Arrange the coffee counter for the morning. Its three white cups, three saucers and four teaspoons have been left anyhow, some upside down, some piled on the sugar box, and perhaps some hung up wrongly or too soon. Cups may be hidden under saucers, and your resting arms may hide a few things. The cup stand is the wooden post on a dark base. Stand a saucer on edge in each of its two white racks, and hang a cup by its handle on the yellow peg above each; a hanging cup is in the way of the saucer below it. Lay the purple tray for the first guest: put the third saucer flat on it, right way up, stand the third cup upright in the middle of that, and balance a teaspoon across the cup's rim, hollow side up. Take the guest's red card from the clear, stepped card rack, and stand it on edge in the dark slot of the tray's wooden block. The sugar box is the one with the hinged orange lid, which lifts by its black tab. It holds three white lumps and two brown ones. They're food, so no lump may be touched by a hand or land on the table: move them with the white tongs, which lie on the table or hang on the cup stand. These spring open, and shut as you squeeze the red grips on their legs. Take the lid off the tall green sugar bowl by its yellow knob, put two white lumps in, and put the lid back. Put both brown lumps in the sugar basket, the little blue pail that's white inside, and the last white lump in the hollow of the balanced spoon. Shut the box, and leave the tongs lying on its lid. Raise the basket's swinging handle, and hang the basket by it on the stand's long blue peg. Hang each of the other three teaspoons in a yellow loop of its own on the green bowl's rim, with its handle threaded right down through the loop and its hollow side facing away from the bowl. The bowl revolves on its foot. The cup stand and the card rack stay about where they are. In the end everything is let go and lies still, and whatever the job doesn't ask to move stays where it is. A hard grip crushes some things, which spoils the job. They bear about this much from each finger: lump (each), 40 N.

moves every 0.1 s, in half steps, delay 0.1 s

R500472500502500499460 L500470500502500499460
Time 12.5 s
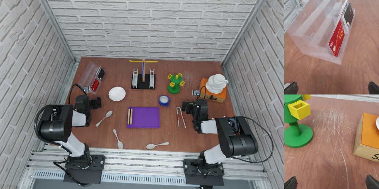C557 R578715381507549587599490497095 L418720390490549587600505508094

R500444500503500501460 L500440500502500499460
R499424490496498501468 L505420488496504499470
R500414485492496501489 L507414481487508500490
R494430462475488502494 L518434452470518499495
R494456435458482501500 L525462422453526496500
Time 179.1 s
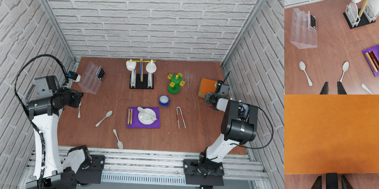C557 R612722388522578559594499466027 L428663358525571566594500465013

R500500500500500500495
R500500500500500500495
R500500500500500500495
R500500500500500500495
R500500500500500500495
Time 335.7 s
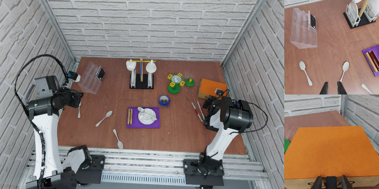C557 R613718388532533589594500466029 L428664358525571566594500465014

R470514434487496504500
R459522425480490504500
R446542423466472507500
R438564423454456506500
R438576419446450509500
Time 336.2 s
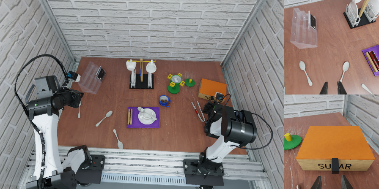C557 R606712378526533591596499473029 L428664358525571566594500465014

R439586408442448508500
R435586401442448510526
R431586398442446510526
R438580404448450508515
R445574413455452504500
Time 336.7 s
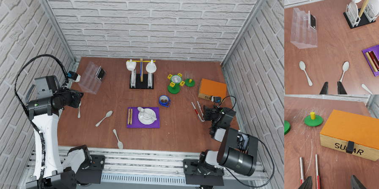C557 R600713368503548588600492501054 L428664358525571566594500465014

R455578424459464509500
R466582433462474512500
R473570450469484514500
R478556463475490512500
R478544471481494512500
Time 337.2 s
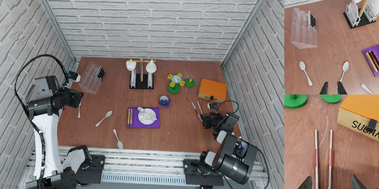C557 R596720360490560580598492519055 L428664358525571566594500465014

R481538475483496512500
R481538475482498514500
R483538474482498514500
R484534476483498514500
R488524481489500510500
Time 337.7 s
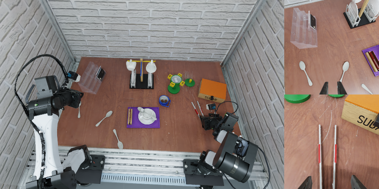C557 R594722358487563577598495521055 L428664358525571566594500465014

R494514487494500506500
R496508493
R498506494
R499504496
hold
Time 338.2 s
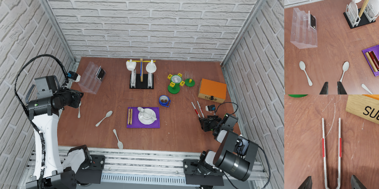C557 R593724356484565575598499522055 L428664358525571566594500465014

hold
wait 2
R496500527
R493500549
R496496554
R509484567508504493500
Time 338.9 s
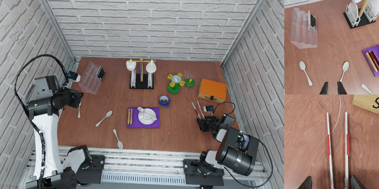C557 R590728357480568571597503524055 L428664358525571566594500465014

R518478568511508490500
R515484565510508493500
R515482552510508493500
R517482547512508492500
R515484546512506492500
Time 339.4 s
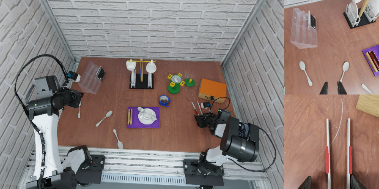C557 R590730363480568570597504524055 L428664358525571566594500465014

R513488546510504493500
R512486544510504493500
R512490538508506493500
R509492535506506494500
R509496535506506494500
